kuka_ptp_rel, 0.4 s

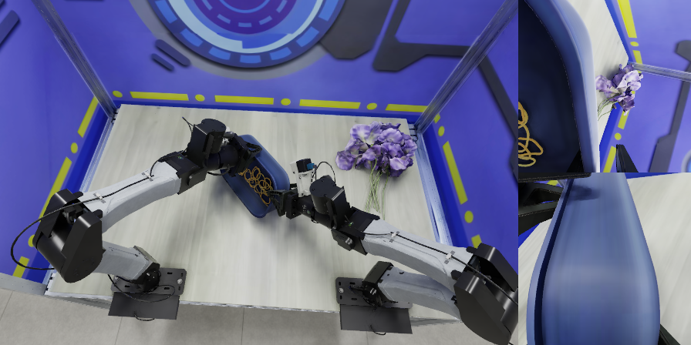R joints 48 64 26 12 -2 29, 230 -44 149, 57 69 -45, 53 -73 -44, 68. L joints -35 82 53 -2 16 -84, 324 27 197, 52 -70 -50, 34 -36 87, 23. Camera -130 -8 873, 50 3 -87, 5 -100 0

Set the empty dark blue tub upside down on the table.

R: PTP_REL {A1 0.04, A2 0.26, A3 -0.23, A4 0.66, A5 0.03, A6 0.01}
R: GRIP(50.0)
L: GRIP(23.8)
